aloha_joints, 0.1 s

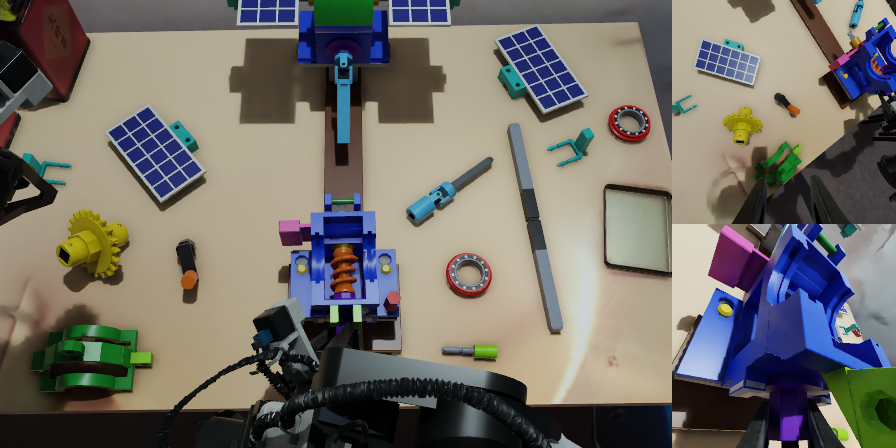R joints 79 145 74 -34 67 65, 218 -12 98, 88 -28 -38, 1 -79 61, 25. L joints 7 82 63 -56 24 37, 303 280 309, 29 -37 -88, -57 -81 16, 32. Camera 12 -7 856, 41 0 -91, -1 -100 -1
[0.128, 1.439, 1.104, -0.971, 0.420, 0.648, 0.34, 1.375, 2.523, 1.287, -0.596, 1.172, 1.128, 0.26]

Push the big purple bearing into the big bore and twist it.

[0.128, 1.439, 1.104, -0.971, 0.420, 0.648, 0.34, 1.358, 2.488, 1.236, -0.487, 1.175, 1.131, 0.00]
